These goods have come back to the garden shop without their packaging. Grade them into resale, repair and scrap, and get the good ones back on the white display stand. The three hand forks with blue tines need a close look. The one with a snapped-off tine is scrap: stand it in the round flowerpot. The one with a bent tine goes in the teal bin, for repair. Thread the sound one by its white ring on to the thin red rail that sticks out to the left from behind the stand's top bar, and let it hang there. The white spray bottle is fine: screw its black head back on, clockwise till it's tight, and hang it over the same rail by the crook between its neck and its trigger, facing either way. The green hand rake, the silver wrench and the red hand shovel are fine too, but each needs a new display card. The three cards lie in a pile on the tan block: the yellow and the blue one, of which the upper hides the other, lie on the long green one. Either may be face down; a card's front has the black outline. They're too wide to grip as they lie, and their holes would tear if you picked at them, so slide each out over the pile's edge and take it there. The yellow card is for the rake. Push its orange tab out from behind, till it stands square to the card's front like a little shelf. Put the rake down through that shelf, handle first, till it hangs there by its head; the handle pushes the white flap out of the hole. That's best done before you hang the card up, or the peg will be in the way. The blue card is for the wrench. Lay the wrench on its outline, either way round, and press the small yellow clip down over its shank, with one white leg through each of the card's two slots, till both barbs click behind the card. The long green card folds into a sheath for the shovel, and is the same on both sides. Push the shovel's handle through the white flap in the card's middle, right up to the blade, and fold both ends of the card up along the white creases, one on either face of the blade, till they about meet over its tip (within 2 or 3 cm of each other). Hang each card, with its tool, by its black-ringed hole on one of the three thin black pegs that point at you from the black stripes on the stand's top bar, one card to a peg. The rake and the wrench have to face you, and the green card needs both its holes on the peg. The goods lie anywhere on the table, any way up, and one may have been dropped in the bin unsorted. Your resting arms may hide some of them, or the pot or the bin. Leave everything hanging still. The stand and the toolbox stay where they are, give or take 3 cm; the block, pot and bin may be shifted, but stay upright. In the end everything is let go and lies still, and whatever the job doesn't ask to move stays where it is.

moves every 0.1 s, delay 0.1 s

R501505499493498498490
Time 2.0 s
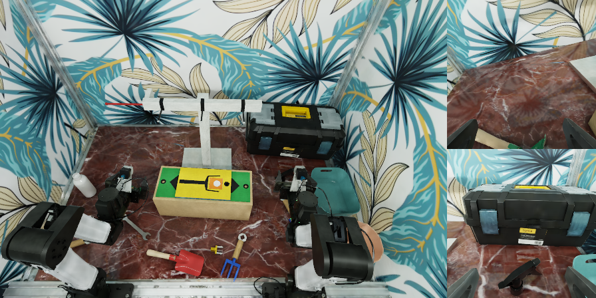C552 R566688369508511599600496492095 L415701378509525597597522486095

R502510497487496497490
R502513494481495495483
R502513493479494494488
R500520489475493494480
R500527484471492494486
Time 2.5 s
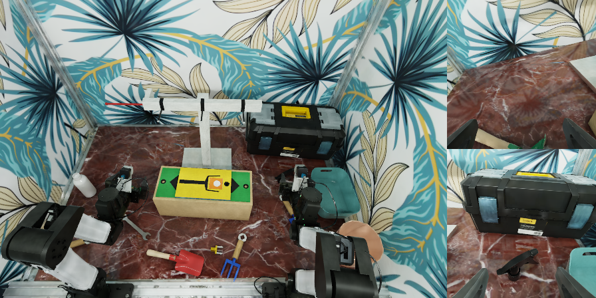C552 R567690367505525597600492497071 L415701378509525597597522486095

R500530480468492494479
R500529477467491493486
R499527473465490494490
R498526469464490494500
R498524464461489495500
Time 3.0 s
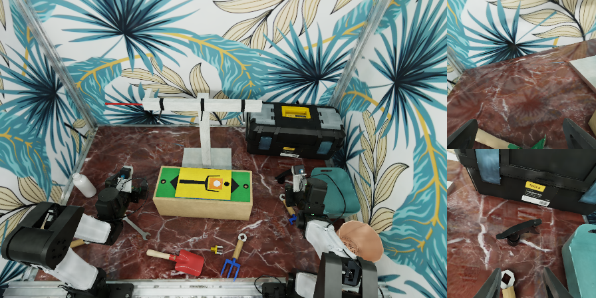C552 R568696361501558582599486509046 L415701378509525597597522486095

R498523460460488495500
R502524455457487496500
R504527451455487497500
R504524454460489499500
R503517459468490499500
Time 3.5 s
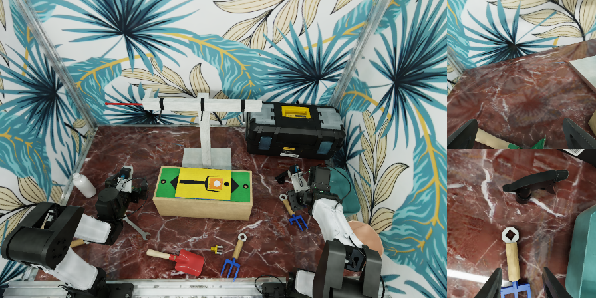C552 R569702352496588547596490527045 L415701378509525597597522486095

R501509470479493499500
R501503480488495499500
R501500489494497500500
R501498494496498500500
R501497497
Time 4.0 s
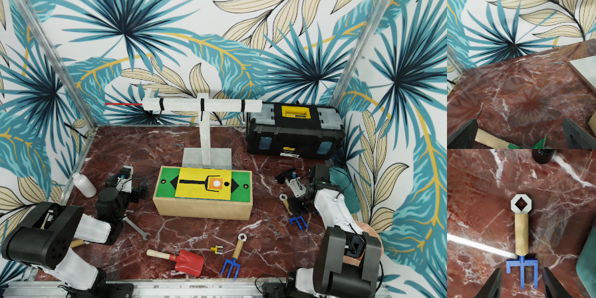C552 R569705345494596527594496534045 L415701378509525597597522486095

R501497498
R501498499
R501499498
hold
hold
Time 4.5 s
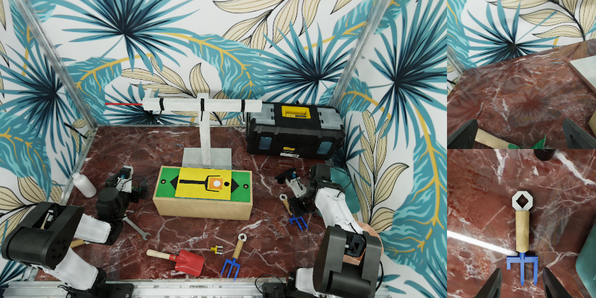C552 R570705344494597525593497536045 L415701378509525597597522486095

hold
hold
R500511504
R499521507501500499500
R499521507
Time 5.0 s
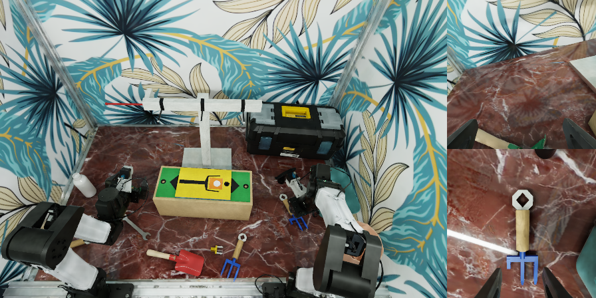C552 R570706344494597524593497536045 L415701378509525597597522486095

R498523505
R497521506
R496521506
R496519505
R496516504
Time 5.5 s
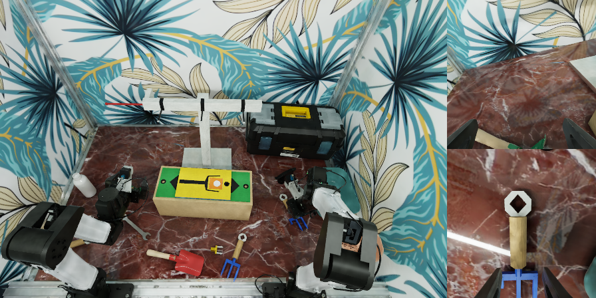C552 R570713346495597524593496536045 L415701378509525597597522486095

R496514503
R495514502
R494514501
R494514501
R494513500
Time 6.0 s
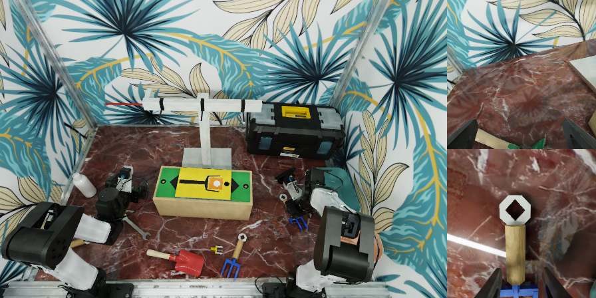C552 R571717348495597525593495536045 L415701378509525597597522486095

R495510500
R495507499
R495506498
R495506497
R495506497
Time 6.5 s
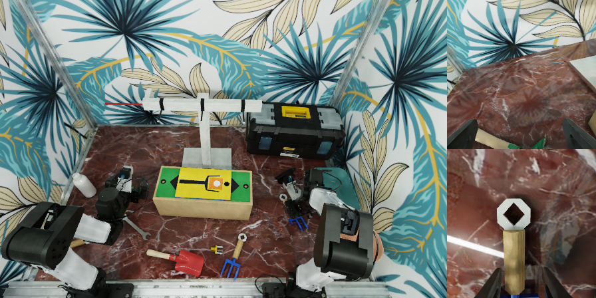C552 R570718349495596526593495536045 L415701378509525597597522486095

R495505497
R497503498
hold
hold
hold
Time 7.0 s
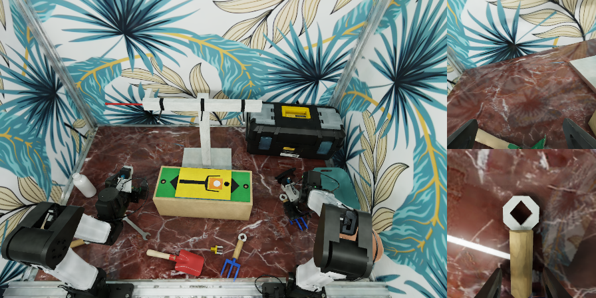C552 R569720348495597525593496535045 L415701378509525597597522486095

R500500500500500499460
R500500500500500499460
R500500500500500499476
R500499500500500500482
R500499500500500500482
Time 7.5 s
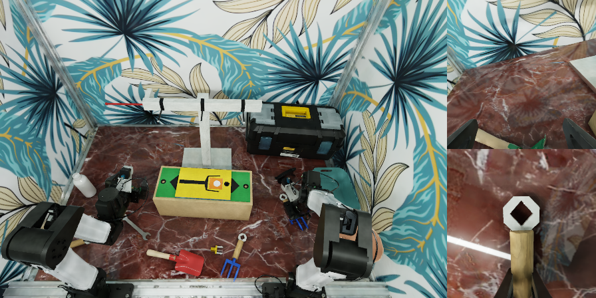C552 R569720348495597526593495535019 L415701378509525597597522486095

R500499500500500500482
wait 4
R500488500
R499476499
R497470498500498501490
R494467499501496501490
R487476495500492502490
R480485488498488503490
R479495487498486504490
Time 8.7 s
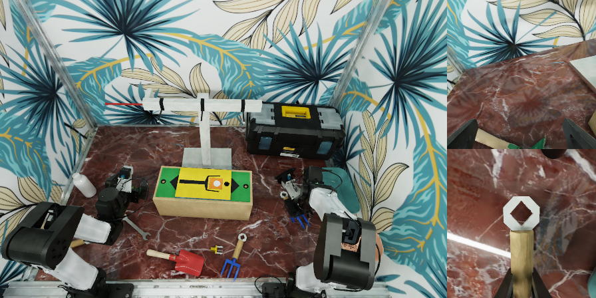C552 R567712346495597525593496538019 L415701378509525597597522486095

R481500489499487504490
R486507492500490504490
R490511494500493503490
R493510499502495502490
R495508503503496502490
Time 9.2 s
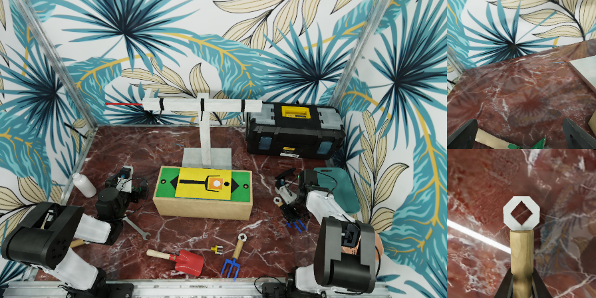C552 R563714342490597521588499547019 L415701378509525597597522486095

R496508504502496502490
R496509504502497502490
R496510503501497502490
R496510502501497502490
R497507503501497502490
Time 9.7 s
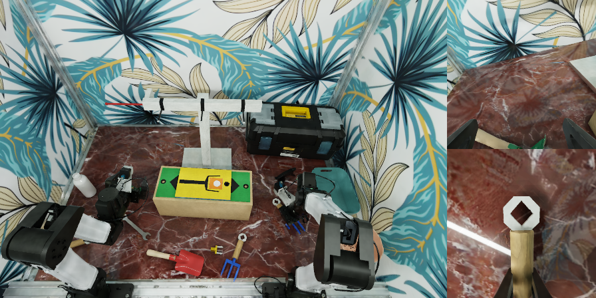C552 R563718342490597521588499548019 L415701378509525597597522486095

R496504503502497502490
R496502503502498502490
R496502502501498502490
R496501501501498502490
R496501501501498502490
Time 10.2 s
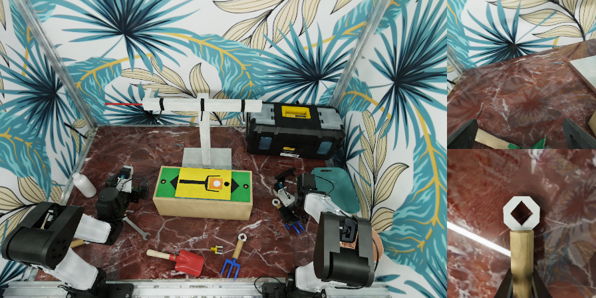C552 R563719342490597522588498548019 L415701378509525597597522486095

R497501501
R498501500
hold
hold
R500501500500500500525
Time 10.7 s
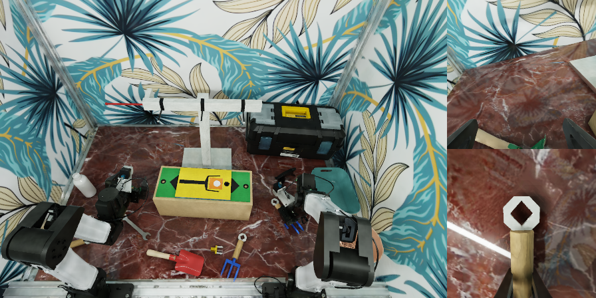C552 R562719343488597523587499550019 L415701378509525597597522486095

R500500500499500500525
R500500500499500500522
hold
hold
hold
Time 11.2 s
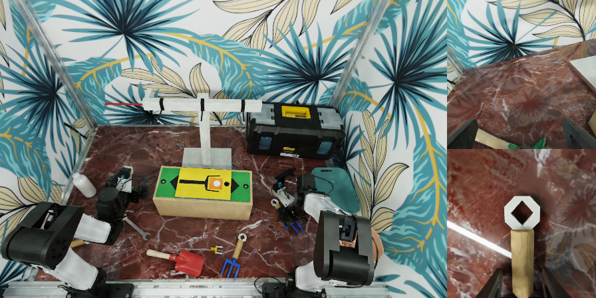C552 R562719343487597522587500550044 L415701378509525597597522486095

hold
hold
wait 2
R501499501
R501499501
hold
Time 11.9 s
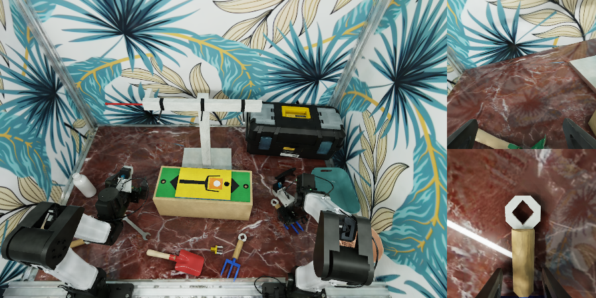C552 R562719343487597522587500550044 L415701378509525597597522486095

hold
R502487498
R504475496
R503467496498500499500
R502463497497500498500
R500471499491501497500
R499480498486502496500
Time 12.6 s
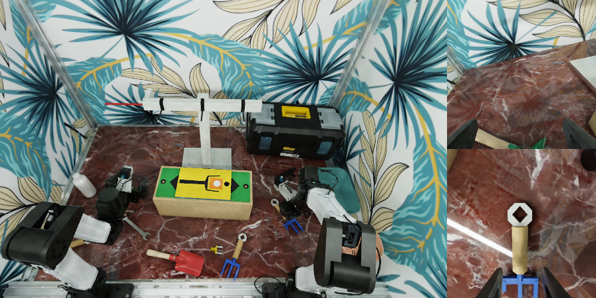C552 R562709344488597521586500551044 L415701378509525597597522486095

R494491502479502492500
R492500504473503489500
R491502506470504484500
R494499506471504481500
R498498500476504481500
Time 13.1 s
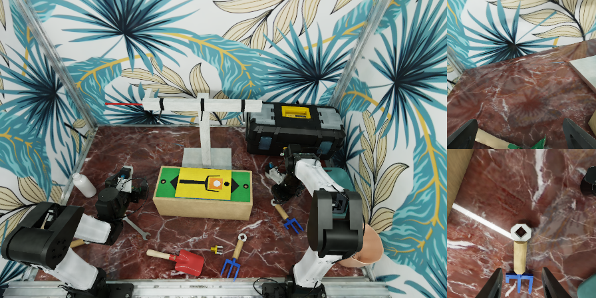C552 R556705355497600499584503554044 L415701378509525597597522486095

R501498493480504482500
R506498485485504487500
R508498484490504490500
R509498485493504493500
R508499489495503495500
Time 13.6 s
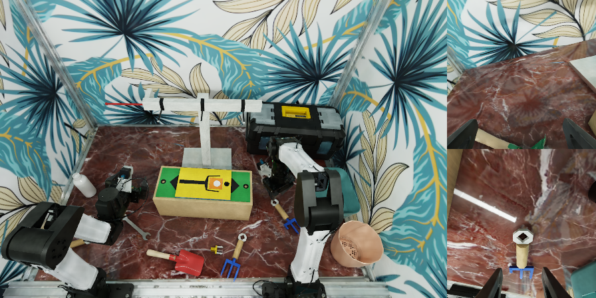C552 R553705357510598482585501552044 L415701378509525597597522486095

R506499492496502496500
R506499493497502497500
R505500495498501497500
R503500496
R502501498
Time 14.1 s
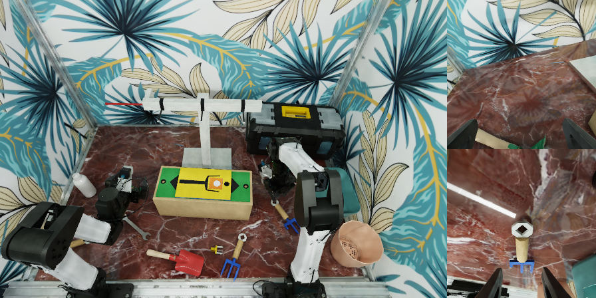C552 R555705355513597479586500551044 L415701378509525597597522486095

R501501498
R501501498
hold
hold
R500501498
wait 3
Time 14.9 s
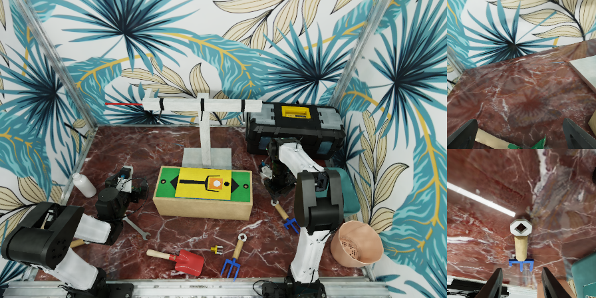C552 R555705355514597478586499550044 L415701378509525597597522486095

hold
hold
R501510497503500500500
R502518495506500500500
R502516496507500500500
R502511506510500501500
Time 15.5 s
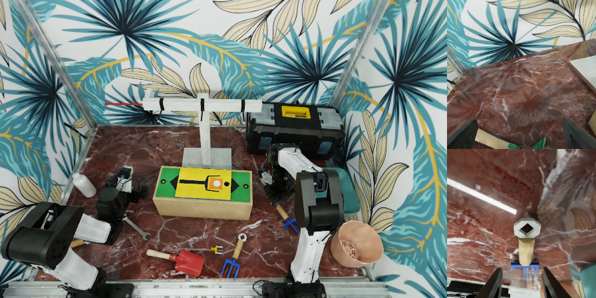C552 R555710350514596475586501550044 L415701378509525597597522486095

R501507514511500501500
R502508512509500500500
R502508509507499500500
R502506509506499500500
R502506508506500500500
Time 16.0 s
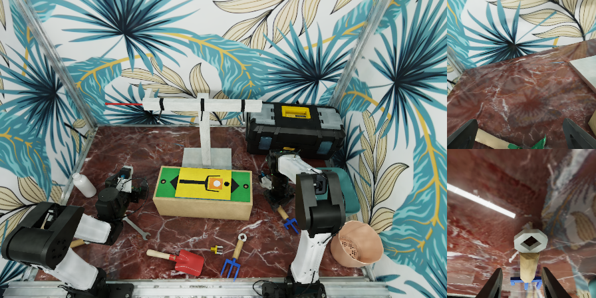C552 R556716350514597480586498550044 L415701378509525597597522486095

R502504508505500500500
R503505507504499500500
R503505507504499500500
R503505506504500500500
R503504505503500500500
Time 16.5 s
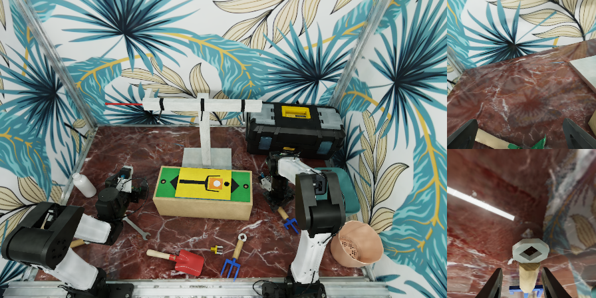C552 R556718350514597482586497551044 L415701378509525597597522486095

R503502506
R502500507
R502500506
R502500505
R502500505
